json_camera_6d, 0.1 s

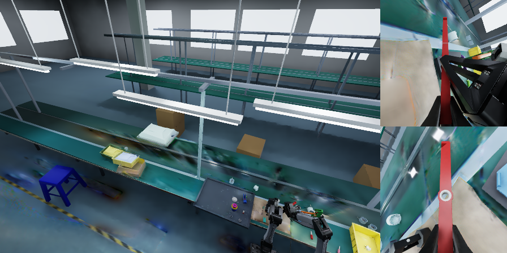R 974 830 1787, 33 17 93, 38 88 -30, 18. L 920 843 1761, 91 28 29, 39 -42 -82, 12. Camera 1754, 0 -84 -54
{"right": {"position": [0.974, 0.830, 1.787], "rotation": [0.866, -0.447, -0.225, 0.377, 0.878, -0.295], "gripper": 0.018}, "left": {"position": [0.920, 0.843, 1.761], "rotation": [0.109, -0.865, 0.490, 0.392, -0.416, -0.821], "gripper": 0.012}}

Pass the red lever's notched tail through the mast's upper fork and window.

{"right": {"position": [0.974, 0.830, 1.787], "rotation": [0.866, -0.447, -0.225, 0.377, 0.878, -0.295], "gripper": 0.037}, "left": {"position": [0.920, 0.843, 1.761], "rotation": [0.109, -0.865, 0.490, 0.392, -0.416, -0.821], "gripper": 0.000}}
